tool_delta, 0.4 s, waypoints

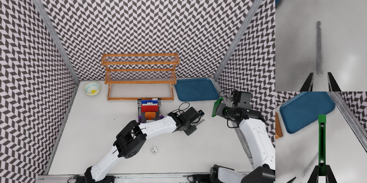R 443 690 420, 12 80 59, 89 17 -41, 13. L 299 807 387, 54 79 29, 48 0 -88, 26. Camera 875, -2 77 64, 100 2 0

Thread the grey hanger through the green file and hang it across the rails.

R499500501499499501487 L487499511502495499499
